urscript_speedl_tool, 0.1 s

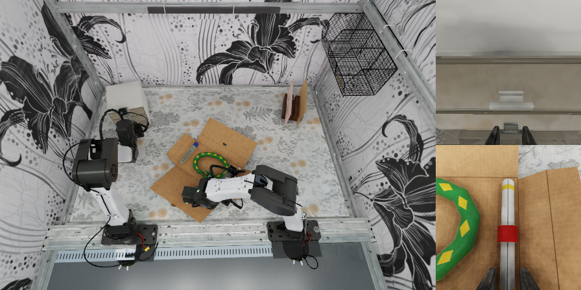R 53 911 329, 36 75 55, 84 -1 -55, 24. L -380 862 613, -25 38 89, 96 0 27, 21. Camera 936, 1 87 50, 100 -2 0

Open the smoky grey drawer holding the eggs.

speedl(in_tool([0.144, 0.064, -0.047, 0.30, -0.35, -0.26]), a=5) # right
rq_move(205) # right
speedl(in_tool([-0.025, -0.009, -0.067, 0.00, 0.00, 0.00]), a=5) # left
rq_move(255) # left
